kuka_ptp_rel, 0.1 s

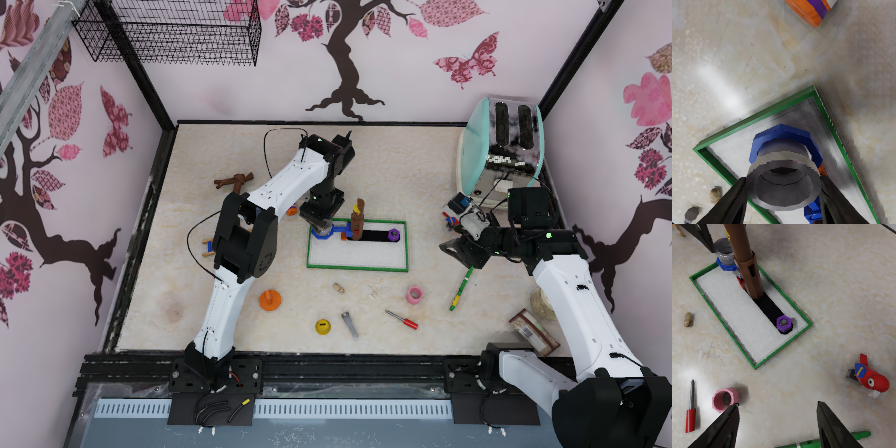R joints 2 62 50 -48 -30 -40, 258 -213 178, 43 51 -75, 76 -65 0, 56. L joints -31 133 118 -80 3 -88, 361 73 70, -9 2 -100, 84 -54 -9, 51. Camera -120 42 918, 49 0 -87, 0 -100 0

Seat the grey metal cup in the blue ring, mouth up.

R: GRIP(56.9)
L: PTP_REL {A1 0.04, A2 -0.94, A3 -1.71, A4 1.50, A5 -0.03, A6 -0.25}
L: GRIP(8.9)
